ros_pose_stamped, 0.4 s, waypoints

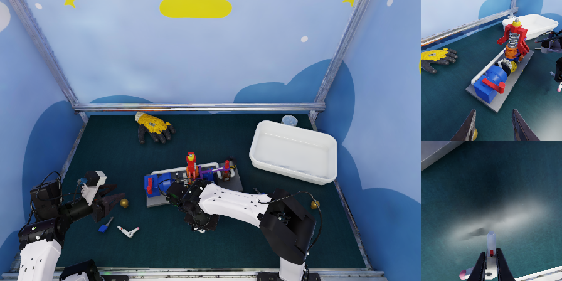R 181 -41 62, 9 -8 -99, -34 -94 4, 11. L 233 234 198, 65 -66 -38, -71 -70 -1, 42. Camera -125 -58 883, 64 -1 -77, -1 -100 0
right_pose: {position: {x: 0.1813, y: -0.0410, z: 0.0620}, orientation: {x: 0.983, y: -0.171, z: 0.051, w: 0.031}}
right_gripper: {position: 0.0110}
left_pose: {position: {x: 0.2328, y: 0.2345, z: 0.1978}, orientation: {x: 0.765, y: -0.323, z: 0.516, w: 0.212}}
left_gripper: {position: 0.0421}

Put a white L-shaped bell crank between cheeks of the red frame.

right_pose: {position: {x: 0.1671, y: -0.0187, z: 0.0347}, orientation: {x: 0.990, y: -0.130, z: 0.045, w: 0.012}}
right_gripper: {position: 0.0000}
left_pose: {position: {x: 0.2328, y: 0.2345, z: 0.1978}, orientation: {x: 0.764, y: -0.323, z: 0.516, w: 0.212}}
left_gripper: {position: 0.0416}
